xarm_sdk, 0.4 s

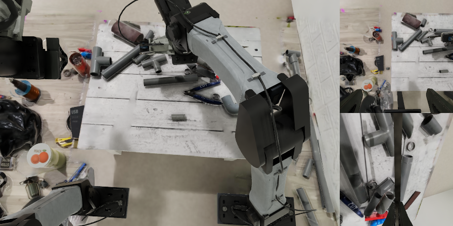R 433 -8 97, 35 2 -94, 93 10 35, 6. L 275 268 306, 47 -2 -88, 0 -100 2, 92. Camera 55 0 721, 28 3 -96, 5 -100 -1
right.set_servo_cartesian([433.0, -8.3, 96.6, 159.3, 1.3, 95.9])
right.set_gripper_position(57)
left.set_servo_cartesian([275.0, 268.3, 306.4, 178.4, -27.8, 0.5])
left.set_gripper_position(850)

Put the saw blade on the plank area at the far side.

right.set_servo_cartesian([496.6, -37.9, 98.1, 155.9, 1.9, 93.2])
right.set_gripper_position(0)
left.set_servo_cartesian([275.1, 268.2, 306.5, 178.4, -27.9, 0.5])
